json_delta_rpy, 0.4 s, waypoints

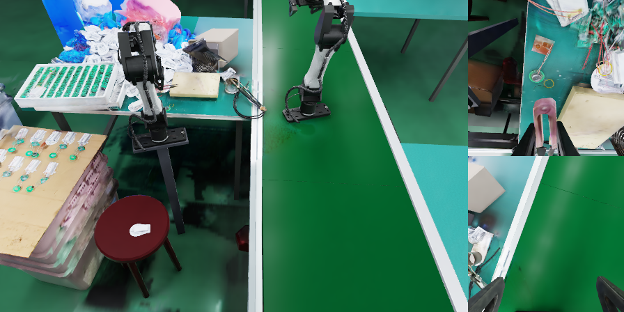R 280 -349 311, 48 2 -88, 2 -100 -1, 94. L 194 269 114, 3 -17 -99, 99 -9 5, 21. Camera -878 268 867, 63 -19 -75, -27 -96 2

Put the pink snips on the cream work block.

{"right": {"position": {"x": -0.1, "y": 0.0, "z": 0.1}}, "left": {"position": {"x": 40.0, "y": -57.4, "z": -18.3}, "rotation": {"roll": 0.8, "pitch": -5.7, "yaw": -8.3}, "grip": 0.00}}
